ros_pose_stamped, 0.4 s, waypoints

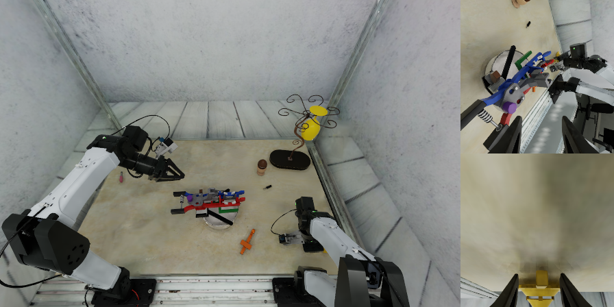R 150 -383 19, -1 -39 -92, 100 -3 0, 44. L 300 119 269, 0 -82 -57, -31 -54 78, 38. Camera -55 -55 792, 66 -1 -75, -1 -100 0
right_pose: {position: {x: 0.1499, y: -0.3827, z: 0.0192}, orientation: {x: 0.702, y: 0.684, z: -0.141, w: 0.139}}
right_gripper: {position: 0.0438}
left_pose: {position: {x: 0.2997, y: 0.1188, z: 0.2689}, orientation: {x: 0.874, y: -0.139, z: 0.071, w: 0.460}}
left_gripper: {position: 0.0381}

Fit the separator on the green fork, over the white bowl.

right_pose: {position: {x: 0.1519, y: -0.3824, z: 0.0188}, orientation: {x: 0.704, y: 0.682, z: -0.142, w: 0.142}}
right_gripper: {position: 0.0442}
left_pose: {position: {x: 0.3002, y: 0.1197, z: 0.2689}, orientation: {x: 0.873, y: -0.141, z: 0.070, w: 0.462}}
left_gripper: {position: 0.0393}
